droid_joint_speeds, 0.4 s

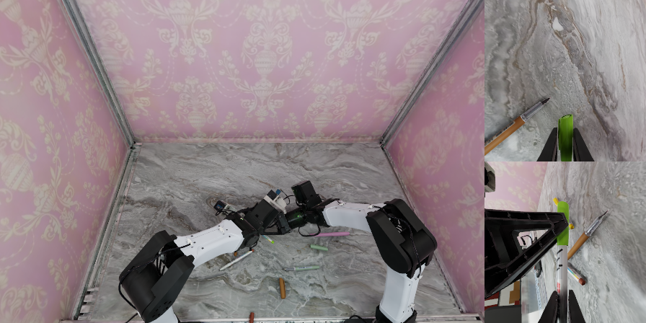R joints 29 113 60 -5 -62 18, 278 17 68, -21 89 -40, 37 -30 -88, 9. L joints -47 97 59 -25 -27 -94, 316 78 72, 61 2 -79, 65 -59 48, 13. Camera -93 111 891, 63 -3 -78, -2 -100 2

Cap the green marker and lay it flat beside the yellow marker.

[-0.01, -0.01, 0.01, -0.09, -0.01, -0.07, 0.97, -0.01, 0.01, 0.00, 0.01, -0.01, 0.01, 0.93]
